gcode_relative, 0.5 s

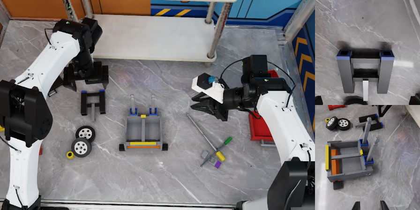R 312 -158 176, 15 80 -58, 98 -18 0, 23. L 407 177 80, -10 0 -100, 12 -99 -1, 95. Camera -43 -40 890, 43 -1 -90, 2 -100 2

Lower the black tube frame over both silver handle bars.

T1 G91 G1 X0.0 Y0.0 Z0.0 A0.0 B0.0 C0.0 S24.2
T2 G91 G1 X3.8 Y2.3 Z-4.5 A-0.3 B0.9 C0.2 S95.3
